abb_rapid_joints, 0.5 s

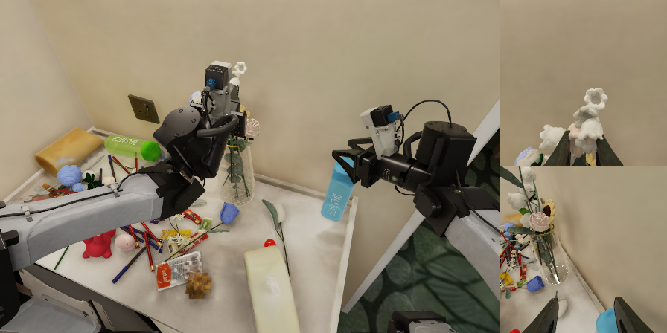R joints 2 57 48 -10 -35 -11, 324 -201 287, 75 60 -27, 62 -78 -1, 54. L joints -46 85 63 38 -32 13, 379 44 401, 95 -23 23, -21 -97 -8, 24. Camera -119 1 704, 68 0 -73, 1 -100 0
T_ROB_R: MoveAbsJ [1.6,57.2,47.9,-10.1,-35.4,-10.6], vmax, fine, tool0;
T_ROB_R: g_MoveTo 54.1;
T_ROB_L: MoveAbsJ [-46.4,84.6,62.6,37.9,-31.7,13.5], vmax, fine, tool0;
T_ROB_L: g_MoveTo 24.1;

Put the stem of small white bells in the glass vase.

T_ROB_R: g_MoveTo 53.7;
T_ROB_L: MoveAbsJ [-48.1,86.8,53.6,48.5,-33.7,12.9], vmax, fine, tool0;
T_ROB_L: g_MoveTo 20.1;
